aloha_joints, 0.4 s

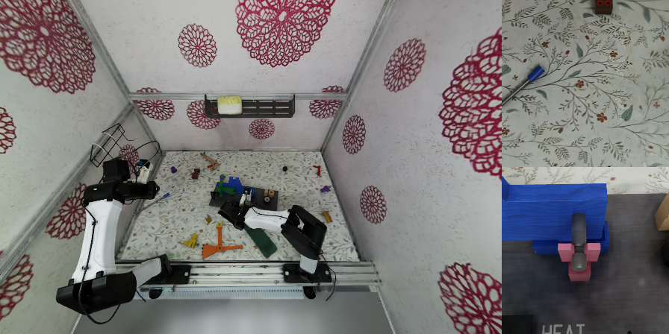R joints 60 103 63 -30 44 64, 290 -43 87, 74 -15 -66, -20 -98 -1, 43. L joints 15 66 78 -67 10 15, 275 344 271, 57 -4 -82, -7 -100 0, 24. Camera -118 -61 887, 64 -1 -77, -1 -100 0
[0.255, 1.147, 1.363, -1.171, 0.175, 0.257, 0.28, 1.039, 1.790, 1.091, -0.528, 0.767, 1.113, 0.50]

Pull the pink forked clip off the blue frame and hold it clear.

[0.255, 1.147, 1.363, -1.171, 0.175, 0.257, 0.27, 0.964, 1.864, 1.043, -0.315, 0.751, 1.005, 0.51]
